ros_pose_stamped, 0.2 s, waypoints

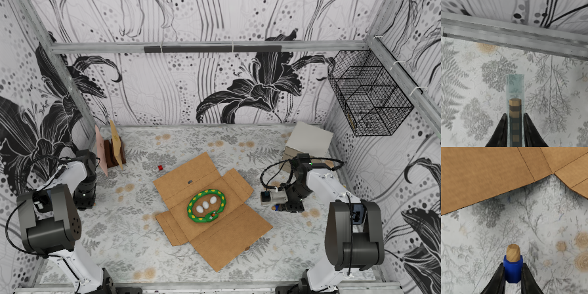R 281 -257 68, 1 32 -95, 100 8 4, 17. L 293 468 70, -11 42 -90, 98 20 -3, 18. Camera -117 -38 910, 63 0 -78, -1 -100 0
right_pose: {position: {x: 0.2814, y: -0.2568, z: 0.0678}, orientation: {x: -0.665, y: -0.729, z: -0.125, w: 0.104}}
right_gripper: {position: 0.0169}
left_pose: {position: {x: 0.2933, y: 0.4675, z: 0.0695}, orientation: {x: -0.621, y: -0.751, z: -0.130, w: 0.183}}
left_gripper: {position: 0.0184}

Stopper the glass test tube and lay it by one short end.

right_pose: {position: {x: 0.2842, y: -0.2087, z: 0.0966}, orientation: {x: -0.579, y: -0.778, z: -0.204, w: 0.128}}
right_gripper: {position: 0.0000}
left_pose: {position: {x: 0.2775, y: 0.4206, z: 0.0888}, orientation: {x: -0.718, y: -0.678, z: -0.085, w: 0.136}}
left_gripper: {position: 0.0000}
